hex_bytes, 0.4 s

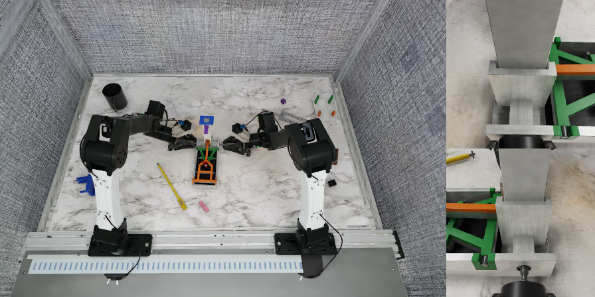R 31 905 519, -93 36 4, 4 0 100, 29. L -103 901 525, 86 50 -3, -3 -1 -100, 29. Camera 923, 2 87 48, 100 -2 0

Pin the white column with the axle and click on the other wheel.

80A803817800800800FFF800800800800800800B72
